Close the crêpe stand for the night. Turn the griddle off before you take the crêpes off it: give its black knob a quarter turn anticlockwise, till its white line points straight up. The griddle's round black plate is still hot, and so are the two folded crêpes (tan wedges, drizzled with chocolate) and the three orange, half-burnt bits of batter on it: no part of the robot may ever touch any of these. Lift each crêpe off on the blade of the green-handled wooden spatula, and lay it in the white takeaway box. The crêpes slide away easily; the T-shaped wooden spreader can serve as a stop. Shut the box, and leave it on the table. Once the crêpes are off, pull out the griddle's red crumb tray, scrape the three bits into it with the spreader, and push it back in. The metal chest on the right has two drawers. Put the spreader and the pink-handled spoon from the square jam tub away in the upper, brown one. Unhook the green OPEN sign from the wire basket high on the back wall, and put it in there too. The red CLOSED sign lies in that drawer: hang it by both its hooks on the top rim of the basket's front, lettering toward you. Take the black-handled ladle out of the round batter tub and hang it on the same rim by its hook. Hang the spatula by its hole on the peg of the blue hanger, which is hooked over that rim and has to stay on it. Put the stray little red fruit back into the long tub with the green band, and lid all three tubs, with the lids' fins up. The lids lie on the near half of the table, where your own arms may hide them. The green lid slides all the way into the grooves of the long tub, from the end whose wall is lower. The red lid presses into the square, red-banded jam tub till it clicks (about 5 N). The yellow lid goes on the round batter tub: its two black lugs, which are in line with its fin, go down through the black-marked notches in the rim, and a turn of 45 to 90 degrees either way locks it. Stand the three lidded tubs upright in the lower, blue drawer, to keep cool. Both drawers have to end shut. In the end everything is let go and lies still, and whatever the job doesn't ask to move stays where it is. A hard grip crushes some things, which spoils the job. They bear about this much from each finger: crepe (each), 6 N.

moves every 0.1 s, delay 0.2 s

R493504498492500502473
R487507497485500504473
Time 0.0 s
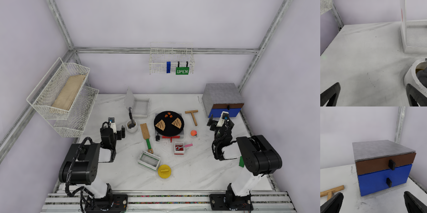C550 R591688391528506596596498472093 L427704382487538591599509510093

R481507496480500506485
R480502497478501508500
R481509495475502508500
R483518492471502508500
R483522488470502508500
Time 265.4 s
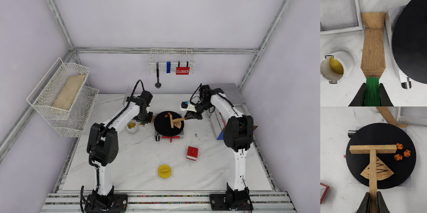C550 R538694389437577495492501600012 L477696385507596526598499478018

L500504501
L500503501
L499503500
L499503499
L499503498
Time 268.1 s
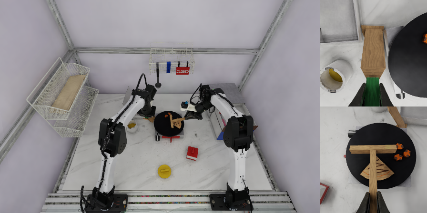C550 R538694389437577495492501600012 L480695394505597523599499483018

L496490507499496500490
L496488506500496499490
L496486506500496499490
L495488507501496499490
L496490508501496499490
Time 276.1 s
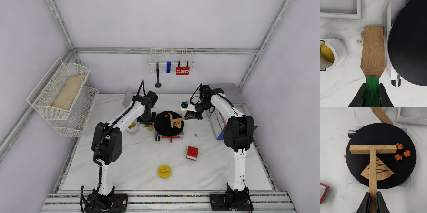C550 R538694389437577495492501600012 L480696381503598520600498494018

L499509496
L498509489
L498509483
L498506478
L497504474
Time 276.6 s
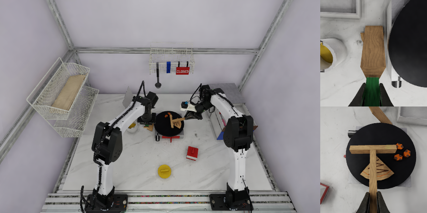C550 R538694389437577495492501600012 L480698381502598521600499494018

L497502470496500500490
L497502467495500500490
L496502466495499500490
L495502466495499500490
L494503466495501500490
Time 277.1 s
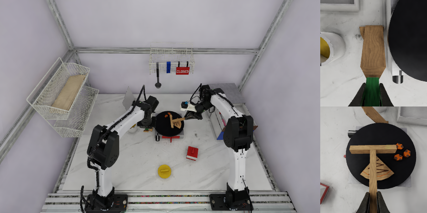C550 R538694389437577495492501600012 L480698375502597523600500493018

L493503466495503500490
L490503467494506500490
L489504469494510500490
L487504471494514501490
L486505472494516501490
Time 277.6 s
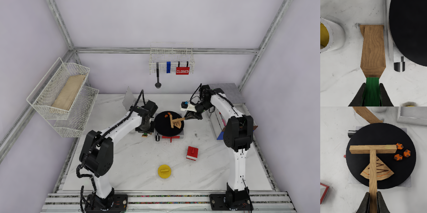C550 R538694389437577495492501600012 L479697367503597524599500489018

L486505473493518501490
L485506474493519501490
L484506474493519501490
L484506473493520501490
L483507473493520501490
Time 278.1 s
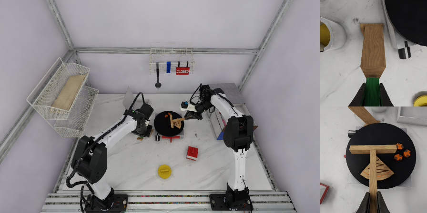C550 R538694389437577495492501600012 L475697363506597525595502470018

L483507474492520501490
L483507475492519501490
L483507475492519501490
L483507475493519501490
L482507474493519501490
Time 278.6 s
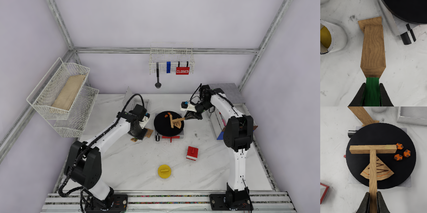C550 R538694389437577495492501600012 L469697360511597523586503449018

L482507475492519502490
L483507476492518502490
L483507477492518502490
L483508476492517501490
L482508475492517501490
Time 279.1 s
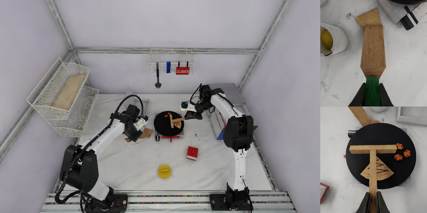C550 R538694389437577495492501600012 L464697359513597521575504434018

L482508475492517502490
L483508476492517502490
L483508477492517502490
L486504483494517500490
L486503484495517500490
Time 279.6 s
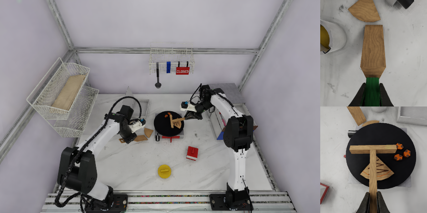C550 R538694389437577495492501600012 L458698356514598516562504422018

L486503483494517500490
L486503484494516500490
L486503484494516500490
L486503485494516500490
L486503486494517501490
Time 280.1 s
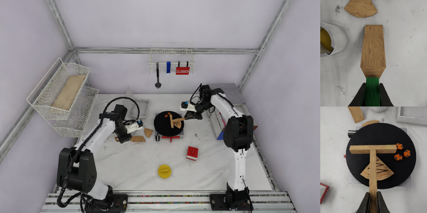C550 R538694389437577495492501600012 L453698356517598515548505412018

L487503487493517501490
L487504489494516500490
L487504490494516500490
L487504490494515500490
L488504490493515500490
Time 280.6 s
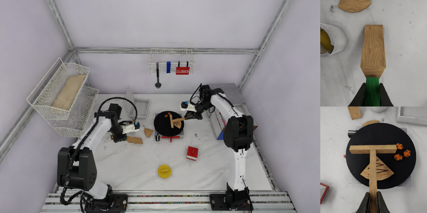C550 R538694389437577495492501600012 L448698356518598512531506405018

L492504489493511500490
L495504488493507500490
L497504486494504500490
L498504486493502500490
L501501487493501500490
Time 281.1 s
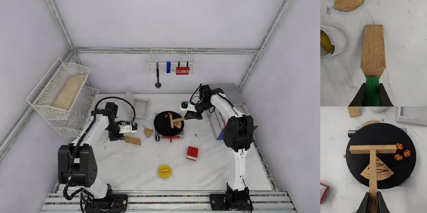C550 R538694389437577495492501600012 L445697357518598510520506402017

L505498488493501500490
L508495490494501500490
L510492493496500499490
L512490496497500498490
L513488499498498498490
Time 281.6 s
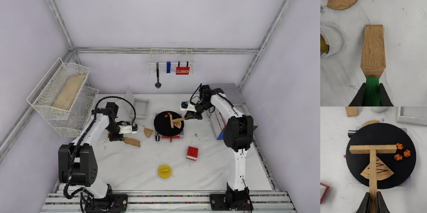C550 R538694389437577495492501600012 L446697355517598505517502402018

L510491499498498498490
L507495498498498498490
L504498498498497498490
L504499498498497498490
L504499499499498498490
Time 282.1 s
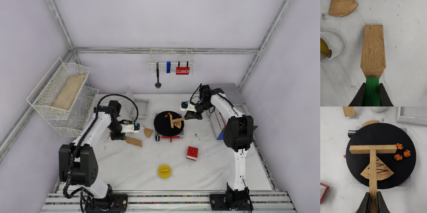C550 R538694389437577495492501600012 L448694355517599504517501401018

L504499499
L504499500
L504499500
L503499500
L503498500
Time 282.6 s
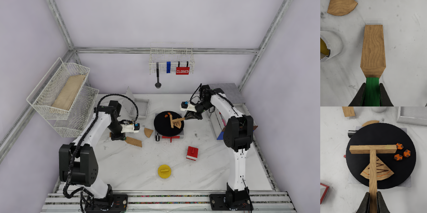C550 R538694389437577495492501600012 L448694354517599504519500402018

L502499500
hold
hold
hold
hold
